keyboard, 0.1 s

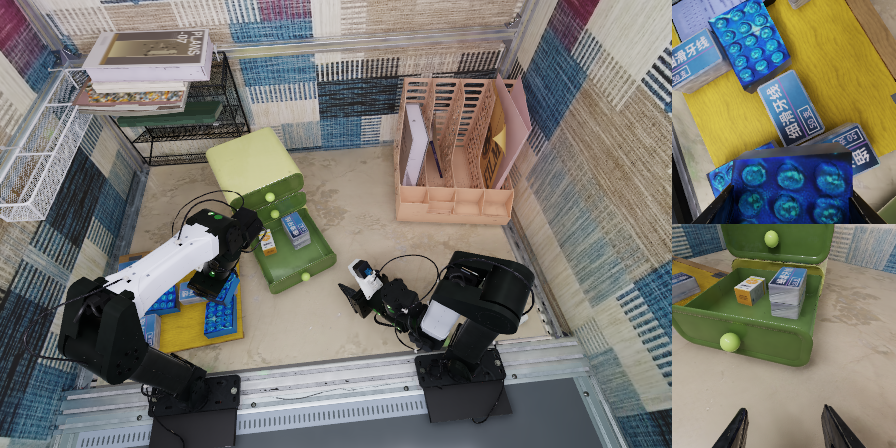R 17 834 377, -67 33 67, 71 0 71, 49. L -317 770 348, -47 88 4, 28 11 95, 66. Camera 901, -2 84 55, 100 2 0

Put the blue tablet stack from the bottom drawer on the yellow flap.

L> a8 f1 s6 q2 x41
